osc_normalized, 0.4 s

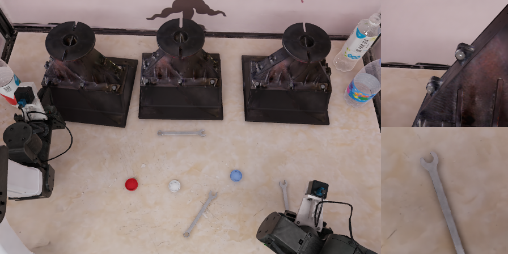R 150 -242 108, 57 -13 -81, -28 -96 -3, 38. L 447 357 126, 99 9 -7, 9 -100 0, 9. Camera 2 1 873, 43 -1 -90, 1 -100 2

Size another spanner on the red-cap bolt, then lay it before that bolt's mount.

[0.172, -0.075, -0.369, -0.092, -0.215, -0.021, 0.17, 0.245, 0.089, 0.013, 0.005, -0.059, -0.001, 1.00]
